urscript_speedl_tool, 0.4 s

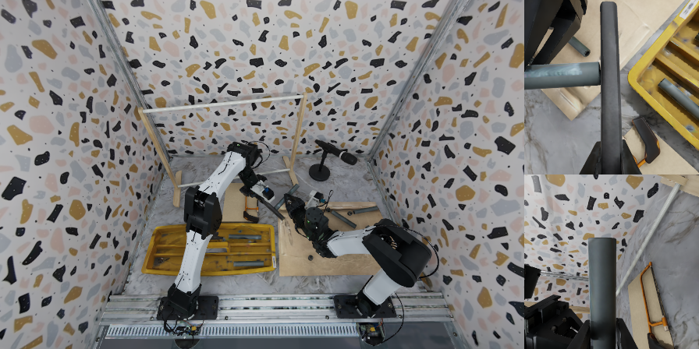R 112 729 484, -44 13 89, 29 96 1, 19. L 12 737 480, 45 85 -26, -71 17 -68, 14. Camera 894, 1 77 64, 100 -1 0

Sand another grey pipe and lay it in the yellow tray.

speedl(in_tool([-0.003, -0.003, 0.000, 0.01, -0.02, 0.00]), a=5) # right
rq_move(255) # right
speedl(in_tool([-0.072, 0.016, -0.049, 0.11, -0.04, -0.16]), a=5) # left
rq_move(255) # left
